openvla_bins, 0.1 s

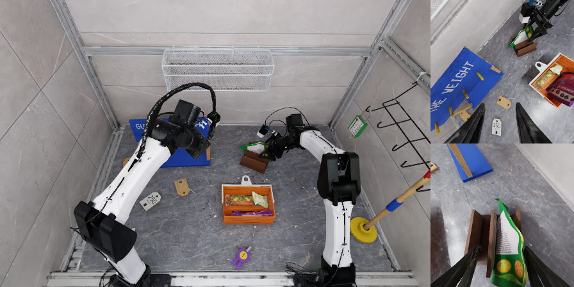R 220 30 1042, -63 26 73, 42 -67 60, 69. L -51 -2 782, 28 9 96, 68 68 -26, 47. Camera 891, 1 -64 -77

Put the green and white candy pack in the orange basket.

128 128 128 127 128 128 194 128 128 128 128 128 128 126
